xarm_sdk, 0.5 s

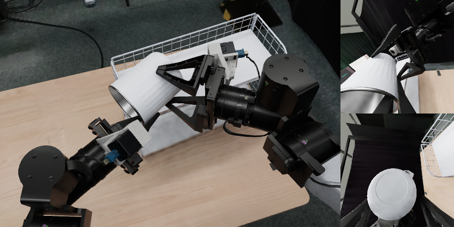R 338 -39 370, 60 80 -8, 0 -10 -99, 94. L 306 1 352, 44 -90 7, -75 -41 -52, 8. Camera 54 43 785, 49 -15 -86, -29 -96 0
right.set_servo_cartesian([338.2, -39.1, 370.2, -94.7, -3.3, -36.6])
right.set_gripper_position(842)
left.set_servo_cartesian([305.9, 0.7, 352.2, -82.6, -58.7, -160.2])
left.set_gripper_position(76)

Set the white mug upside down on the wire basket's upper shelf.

right.set_servo_cartesian([352.1, -28.2, 377.3, -94.0, -4.9, -37.3])
right.set_gripper_position(848)
left.set_servo_cartesian([306.0, 0.7, 352.0, -82.7, -58.8, -160.1])
left.set_gripper_position(0)
